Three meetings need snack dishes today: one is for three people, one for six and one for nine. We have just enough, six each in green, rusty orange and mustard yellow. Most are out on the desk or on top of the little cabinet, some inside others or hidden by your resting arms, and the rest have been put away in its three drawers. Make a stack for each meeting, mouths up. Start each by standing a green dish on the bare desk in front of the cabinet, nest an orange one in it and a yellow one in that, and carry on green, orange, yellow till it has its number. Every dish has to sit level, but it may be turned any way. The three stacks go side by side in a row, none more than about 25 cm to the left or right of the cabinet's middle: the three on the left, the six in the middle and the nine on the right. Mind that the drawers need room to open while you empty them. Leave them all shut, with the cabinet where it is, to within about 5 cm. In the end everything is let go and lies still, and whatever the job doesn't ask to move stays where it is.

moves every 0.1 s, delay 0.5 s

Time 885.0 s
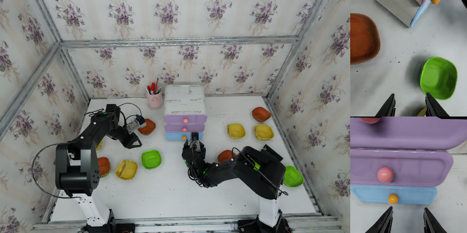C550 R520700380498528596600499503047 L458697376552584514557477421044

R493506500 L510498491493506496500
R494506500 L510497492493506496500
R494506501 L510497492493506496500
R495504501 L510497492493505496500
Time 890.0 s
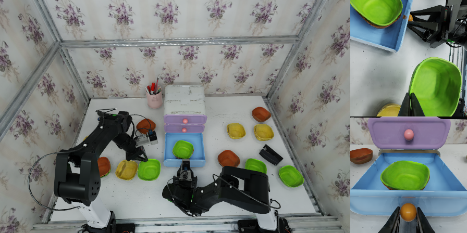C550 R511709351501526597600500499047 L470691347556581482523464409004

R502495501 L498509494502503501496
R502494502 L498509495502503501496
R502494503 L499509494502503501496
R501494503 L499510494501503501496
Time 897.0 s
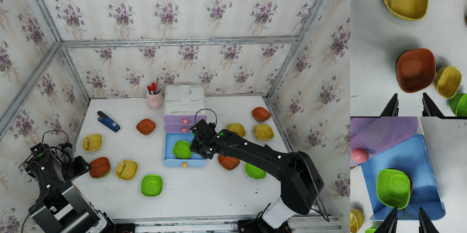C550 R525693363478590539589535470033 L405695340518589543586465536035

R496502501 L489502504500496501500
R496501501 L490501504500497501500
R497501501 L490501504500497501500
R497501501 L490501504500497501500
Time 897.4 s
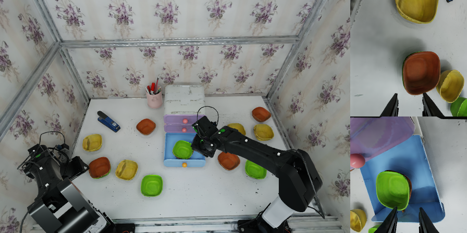C550 R526693364476591535587536467033 L402695340516589543584465541035

R498502501 L491500504
L493498504
L496498503
L498499501
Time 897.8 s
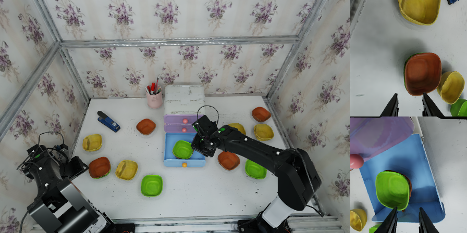C550 R525693364476591534587536466033 L402696340516589543583465542035

hold
hold
hold
hold
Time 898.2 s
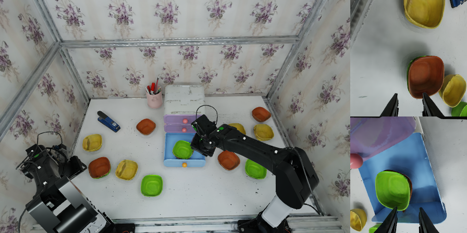C550 R525694364476592532588535467033 L400696341514589544583465544035

R497509503501500501500 L502509502
R494516505 L503515504500499500500
R493521506 L504520505
R494522504501500501500 L506521503500499500500
R495519502501500501493 L507519502500500500490
R495514501502500501493 L507516501500500500490
R495512500 L507514500500500500494
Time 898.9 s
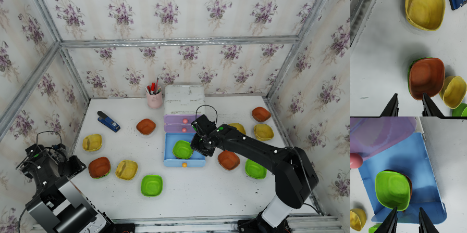C550 R524694365476591533588535467033 L399697342513589545583466545035

R496513499 L507514499
R497514499 L508514499499501499500
R497514498500500499500 L508514499
R497512498 L508513499
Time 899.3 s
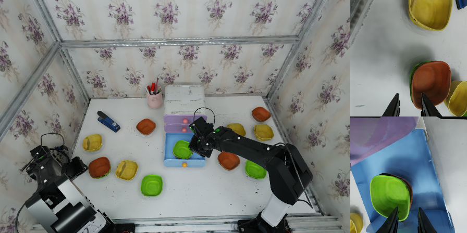C550 R523700367476591533588535467027 L400701342512589545582466545026

R498509497 L508511498
R498506497 L507508498
R498505497 L506506498
R499505496 L506506497
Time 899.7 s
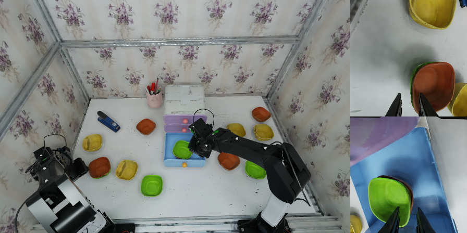C550 R522702367475591533587536467027 L400704343512589545582466545026

R499505496 L506506497
R500505497 L506506497
R501503499 L506505497
L504504498
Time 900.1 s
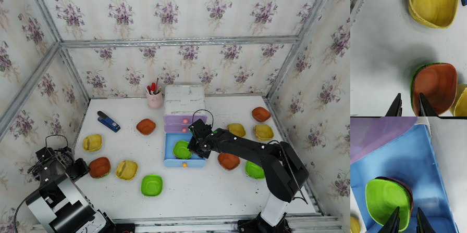C550 R522703368475591533588535467027 L401705343512588545583466545026

L502502499
hold
hold
hold
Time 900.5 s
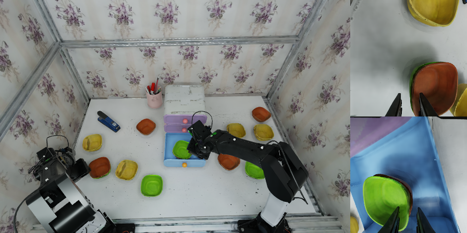C550 R521705366475591533588535468027 L402706343513589544582466545026

hold
R500500499499500500474 L500500500499500500474
R500500499499500500474 L500500500499500500474
R500500499499500500491 L500499500500500500491
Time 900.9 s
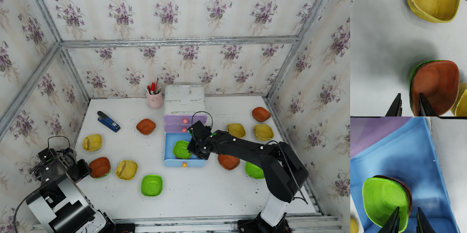C550 R522705367476591534588535468026 L402707342513589544582466545026

hold
hold
hold
R502488497498500499498 L506488493497501497498
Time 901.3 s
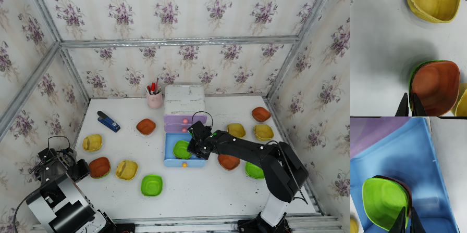C550 R522705367476591534588535467002 L402707342513589544583466545003

R504476494497500498498 L513477487494503494498
R503461494 L511463486495504495498
R500450495 L509454487498506497498
R500444494501498501498 L513456487501506500498
R500441492502496502498 L518462486502506500498
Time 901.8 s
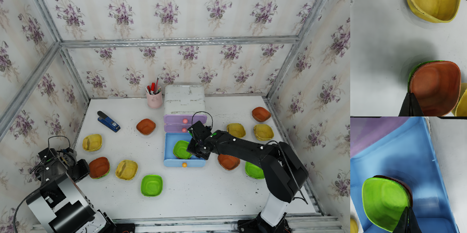C550 R522705366477591533588534467002 L403707342513589543582466545003

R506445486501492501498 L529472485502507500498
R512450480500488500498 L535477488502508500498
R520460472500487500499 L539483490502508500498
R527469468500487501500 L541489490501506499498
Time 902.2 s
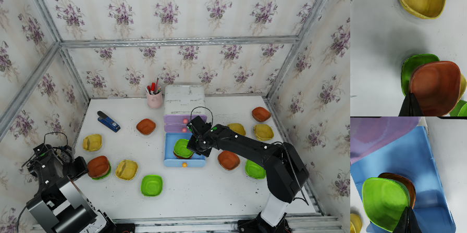C550 R522695366478593531589532466002 L404695340517590540583465544003

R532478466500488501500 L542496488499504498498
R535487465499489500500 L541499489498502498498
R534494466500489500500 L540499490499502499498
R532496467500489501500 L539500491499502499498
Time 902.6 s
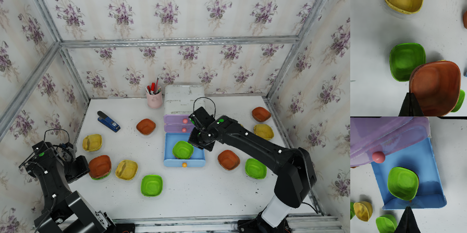C550 R523681362476592530591533473000 L413687336517590541587467537003

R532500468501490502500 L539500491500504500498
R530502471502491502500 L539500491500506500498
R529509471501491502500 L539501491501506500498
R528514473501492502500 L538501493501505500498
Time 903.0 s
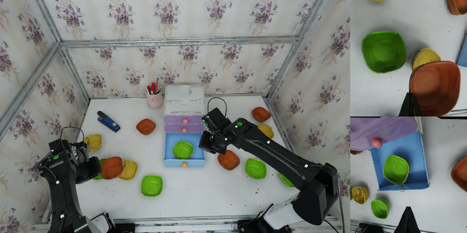C550 R533676352473592528593533481000 L427686334521590539590466529003

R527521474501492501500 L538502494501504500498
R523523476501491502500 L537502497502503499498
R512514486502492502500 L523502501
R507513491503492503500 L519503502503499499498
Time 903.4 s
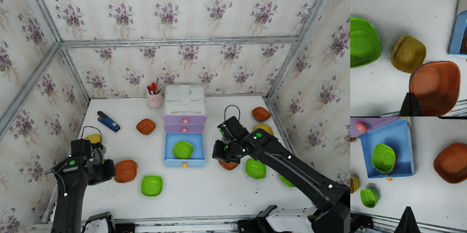C550 R545677343471592527594533488000 L442686331525590536593466518003

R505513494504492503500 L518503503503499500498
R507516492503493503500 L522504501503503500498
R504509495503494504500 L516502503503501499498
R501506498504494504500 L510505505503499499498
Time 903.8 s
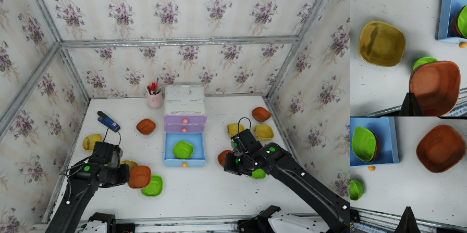C550 R554686335472593523595531491000 L456687327530590532594466506003

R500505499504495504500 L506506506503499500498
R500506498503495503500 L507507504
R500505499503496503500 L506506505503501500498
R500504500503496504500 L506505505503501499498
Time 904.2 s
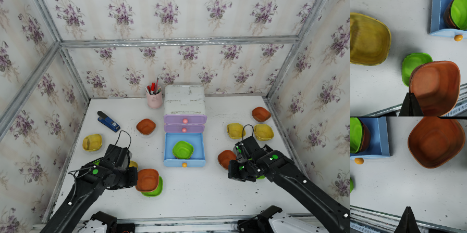C550 R558691331471593521595531495000 L462689325531590530594466502003

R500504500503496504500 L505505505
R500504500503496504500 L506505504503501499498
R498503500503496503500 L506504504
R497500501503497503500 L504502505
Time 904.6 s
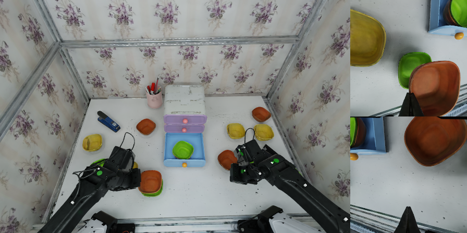C550 R559694330470593521595531498000 L464691325531590530594467502003

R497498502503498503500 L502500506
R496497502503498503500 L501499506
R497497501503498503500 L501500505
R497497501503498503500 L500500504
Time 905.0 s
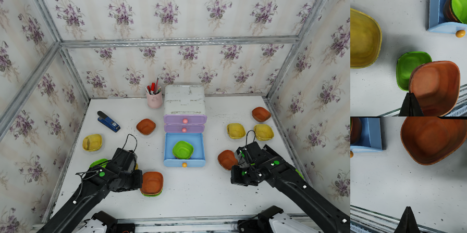C550 R560697329470593520595531499000 L465693325532590530594466500003

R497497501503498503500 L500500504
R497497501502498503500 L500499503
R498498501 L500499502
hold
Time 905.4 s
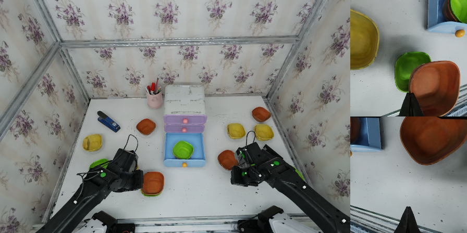C550 R560697329470593520595531499000 L466693325532590531594466500003

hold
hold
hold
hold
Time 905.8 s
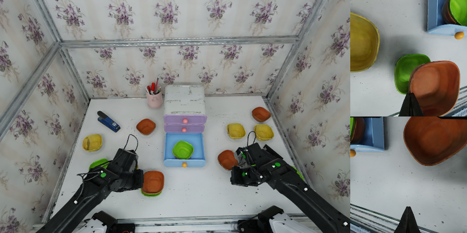C550 R559696330467592522594533502000 L466693326532589532594466500003

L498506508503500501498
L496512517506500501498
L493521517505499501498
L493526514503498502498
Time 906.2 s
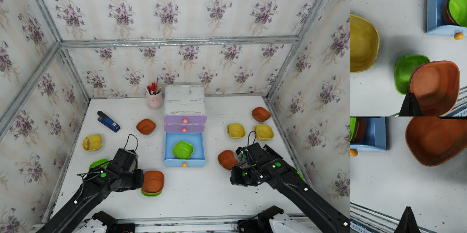C550 R559696330466592522594534502000 L466693326532589532594466500003

L494526505500500502498
L496524498498501502498
L498514499
L500506501
L502500502501502500525
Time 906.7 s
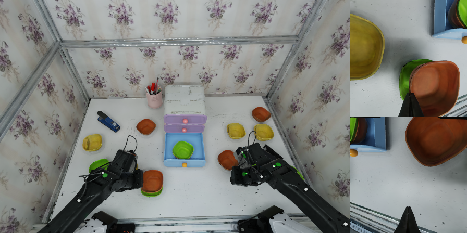C550 R559696330466592522594534502000 L464700329530589534594467502003

L503499501501503500525
L503500499501503501518
L502500499
L497488499
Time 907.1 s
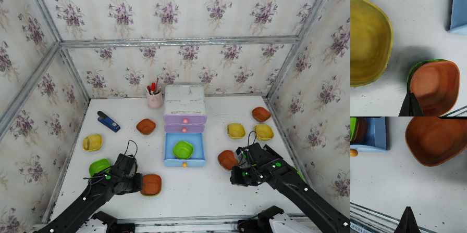C550 R559696330466592522594534502000 L462706328528590532595469503003

L491475499
R508495497498498500514 L495461502
R516490495497495500508 L501453506502501499500
R526488499497497500508 L511461512501502499500
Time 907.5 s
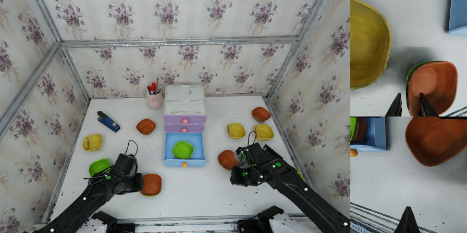C550 R559696330466592522594534502000 L463706328529590533595469502026

R530485505499498501500 L517472516500501500500
R533489508499500501508 L524483523
R534493508499501501506 L527488529500499500500
R533494508499501501508 L528491535503498499500
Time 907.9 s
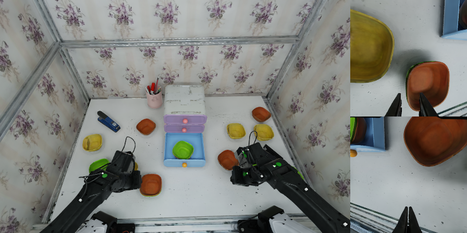C550 R562696330467592521594534500010 L462696331529589537595468502026

R533494509499501501505 L529489540506497498500
R534495511499502501508 L531490542506497497500
R535496512499503501506 L531491543506497497500
R535498511499504502508 L532492543506497497500
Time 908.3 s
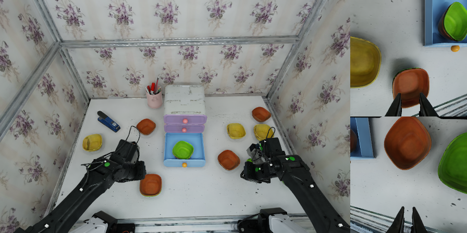C550 R575694333469592523594534492016 L468691336529590534595469500026

R534498511499504502505 L532493542506498498500
R521497508 L523493531505498498500
R517497508500501502506 L520494528505498498500
R516498508500501502506 L518495525505498498500
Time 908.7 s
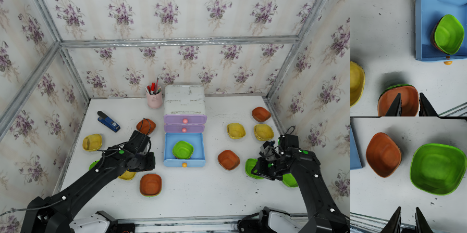C550 R588694337471593523593533482025 L477691347529589536595469500026

R519499508500503502500 L520496526504499498500
R514499507 L517497522504499498500
R511498507500500501505 L514497519503499499500
R509498507501500501505 L512496517503499499500
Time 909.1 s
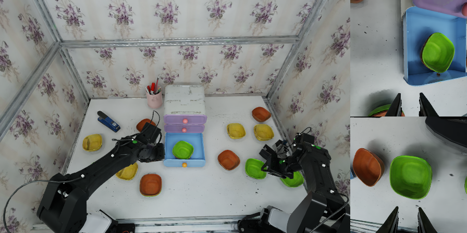C550 R598695339472593523591533476032 L484691356529587539595468500026

R509498507 L512497516
R509499506500501501500 L511498514
R508498506 L510498513
R508498506 L510498513
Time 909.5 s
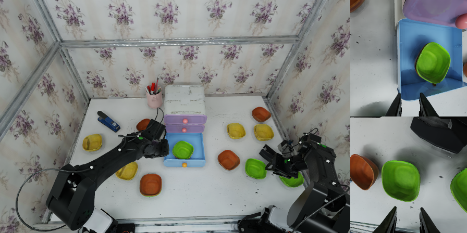C550 R603696340473593523590533471037 L488692362530586541595467500026

R508499505500500501500 L510497513
R506499505 L509497511
R503498504 L507497509
R501497504 L506496507
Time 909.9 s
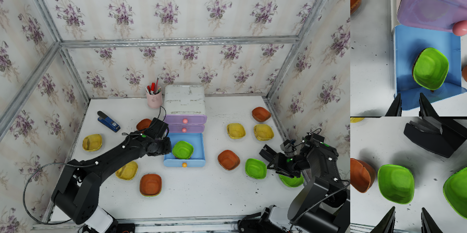C550 R606696341473593523589533469040 L491693365530586541595467500026

R501496504 L505496506
R501496504 L505496506
R501496504 L504497506
R500498502 L503497505
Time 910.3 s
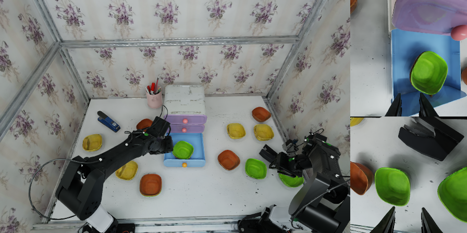C550 R608697342473594523589533468040 L492694366530586542594467500026

L501499503
R498500499
R498499499
R498499499
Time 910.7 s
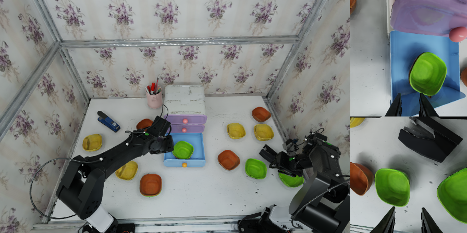C550 R609696343473593524589533469040 L493693367530585542594467500026

hold
hold
hold
hold
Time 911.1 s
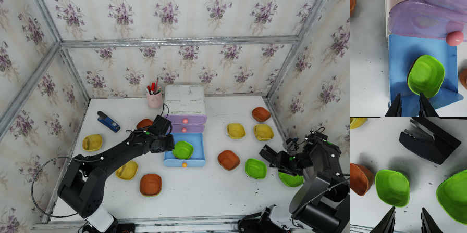C550 R609696343473593523589534470040 L493693368530585543594467500026

hold
R499513505502501499500
R498526511504502497500
R491536507503501499500
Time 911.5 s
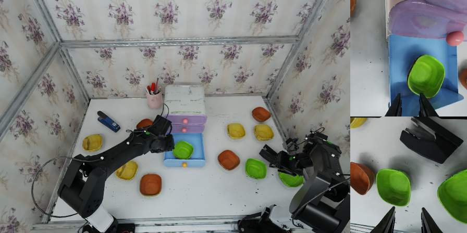C550 R609696343472593523589534469040 L493693368530585543594467500026

R486539503501501500500
R486532500499500501500
R486526498498499501500
R492516500499500501486
R496509501500500500486
R502503504501502499466
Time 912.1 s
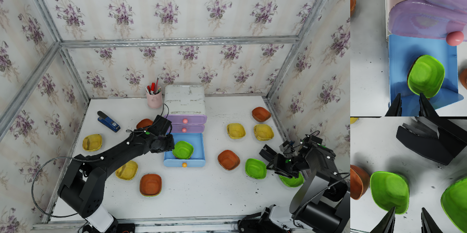C550 R606705342472593523589535469040 L493693368530585543594467500026

R504500505502502499474
R504500504501502499491
R503501503
R504501503
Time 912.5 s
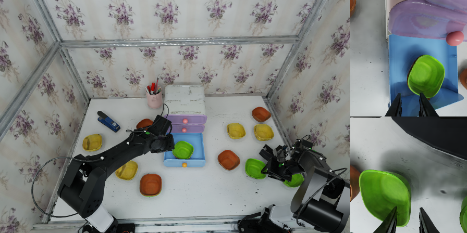C550 R603710342470593521589535470027 L493693368530585543594467500026

R504502503
R500489497498500500498
R495476491495498501498
R493463489495497501498
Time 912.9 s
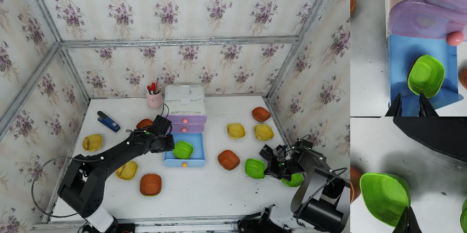C550 R603709343470593523588536470002 L493693368530585543594467500026

R490457488495496501498
R483461488497495500498
R475468489498495499498
R466479487498494499498
R463485487499496499498
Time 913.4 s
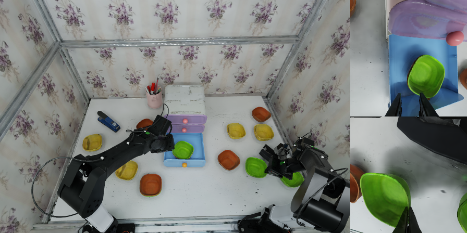C550 R604704343469593522588536469002 L493693368530585543594467500026

R462491486499496498498
R461497485499497498498
R459504482498495499499
R459507482497494499498
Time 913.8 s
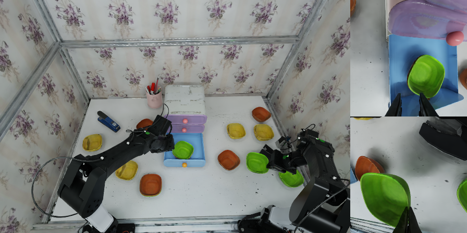C550 R598692342469593521590536476002 L493693368530585543594467500026

R460510483498494498498 L503508501499496499500
R462511484499495498499 L506515503497492497500
R477509491 L505514502497493498500
R482510495501501498499 L505518500497494499500
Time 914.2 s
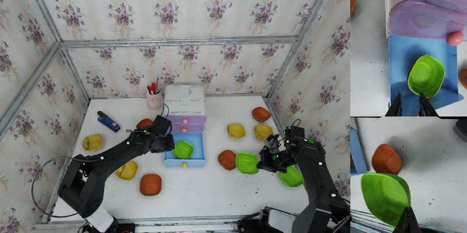C550 R584689339467592520592536486002 L493693368530585543594467500026

R484511498501501498499 L504517499498495500500
R481512496501499498499 L504519498498496500500
R486509498 L501518496498497501500
R490508500503501498499 L499518495498498501500
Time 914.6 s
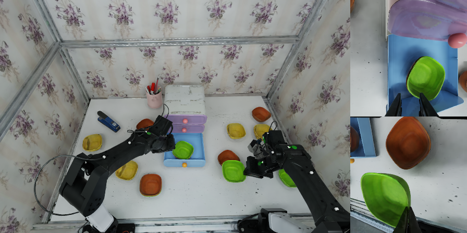C550 R570691333465593513593536496002 L495695369530586542594465504026

R492509500503501498499 L498516495
R492509500503500498499 L498516495
R494508500503500498499 L498515495
R494507501503500498499 L498514495498500502500
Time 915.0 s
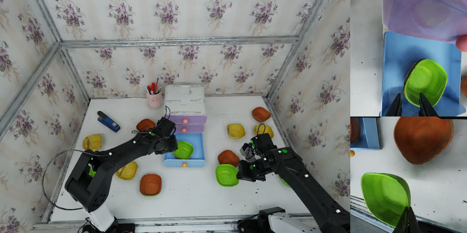C550 R564693331465593511593536498002 L497699370529586542593465508026

R495508501503500498499 L498514495498500502500
R494508501503500499499 L498515494498500502500
R496507501 L498514494498500502500
R498505502503501499499 L498512494498500502500
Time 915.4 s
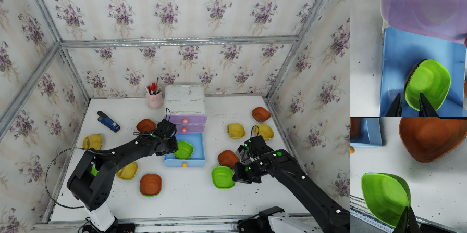C550 R561695329465593510594535499002 L497701370529586542593464509026

R500504503503501498499 L497510494498499502500
R501504503503501498499 L496509494
R501504502502501498499 L496508494
R501503501 L496509494
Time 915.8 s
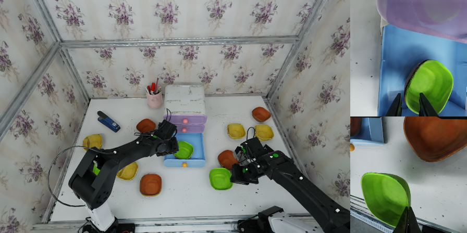C550 R559696329465593510594535501002 L498703370529586542593464509026

L496507495
L498505497
L499502499
hold
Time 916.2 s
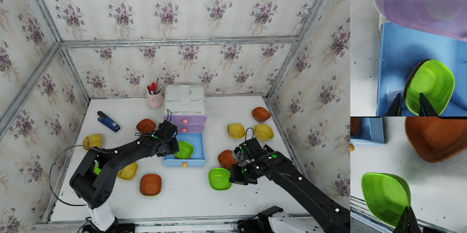C550 R559697329466593511594535500002 L498703370529586542593465509026

hold
hold
hold
hold
